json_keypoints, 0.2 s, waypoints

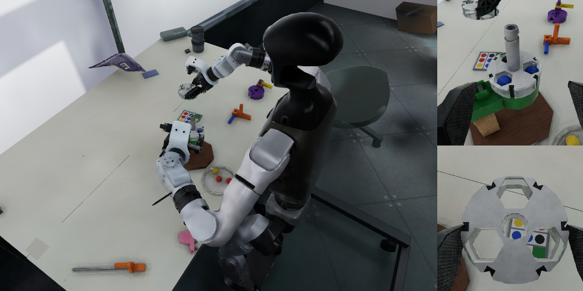R 400 -112 164, 66 30 -69, 33 -94 -8, 71. L 267 74 190, 33 -89 -33, -94 -32 -9, 69. Camera -109 506 825, 34 -54 -77, -84 -53 0
{"right": {"points": [320.0, -147.9, 246.6, 384.5, -69.7, 167.9, 414.9, -155.3, 160.5]}, "left": {"points": [226.8, 180.6, 228.7, 224.6, 60.1, 185.6, 308.5, 88.5, 193.8]}}

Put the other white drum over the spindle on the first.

{"right": {"points": [314.8, -118.3, 284.9, 363.8, -30.2, 209.2, 407.1, -93.8, 202.6]}, "left": {"points": [202.4, 186.9, 203.3, 212.5, 60.1, 187.8, 294.0, 97.6, 195.4]}}
